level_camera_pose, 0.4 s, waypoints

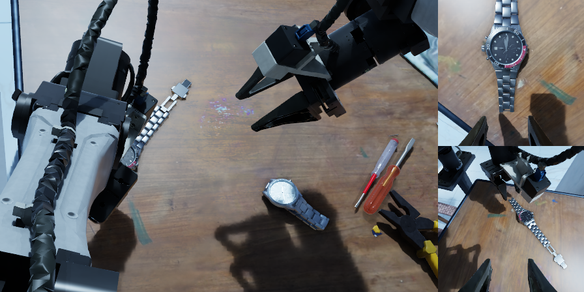R 200 547 351, -69 65 -32, -41 2 91, 41. L 27 656 274, 13 97 19, 85 -1 -53, 45. Camera 698, 25 85 46, 96 -28 0
R550637338431565468459502591041 L507664319513597519585499447045

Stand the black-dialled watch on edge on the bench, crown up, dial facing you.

R546637336432560458449502586040 L507664319513597519585499447044
